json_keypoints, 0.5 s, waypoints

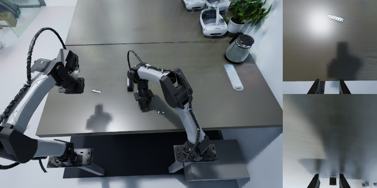R 267 -66 15, -39 -7 -92, 25 -97 -3, 29. L 265 252 200, 26 -1 -96, -1 -100 0, 28. Camera -150 -26 833, 52 -2 -85, -4 -100 1
{"right": {"points": [313.8, -57.6, 125.1, 261.3, -42.3, 15.5, 273.6, -90.1, 14.0]}, "left": {"points": [233.5, 252.8, 315.6, 264.9, 228.3, 199.9, 265.2, 276.0, 199.7]}}

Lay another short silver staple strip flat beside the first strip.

{"right": {"points": [269.2, -68.3, 145.7, 267.3, -43.3, 25.7, 280.0, -92.2, 25.9]}, "left": {"points": [233.4, 252.8, 315.7, 264.8, 228.5, 200.0, 265.2, 275.8, 199.8]}}
